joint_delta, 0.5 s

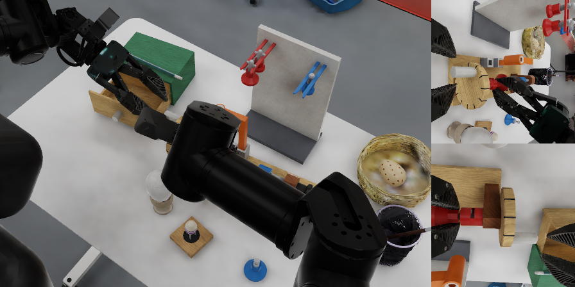R joints -75 -24 96 -106 -20 62 15, 508 43 100, 47 30 -83, 84 13 53, 19. L joints -60 53 -78 -66 47 -9 -59, 518 190 130, 12 -84 -53, -99 -15 1, 39. Camera 18 -325 967, 47 34 -81, 59 -81 0

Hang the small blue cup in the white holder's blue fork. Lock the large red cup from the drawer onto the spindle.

R500500500501499500499481 L503488498498496505514501
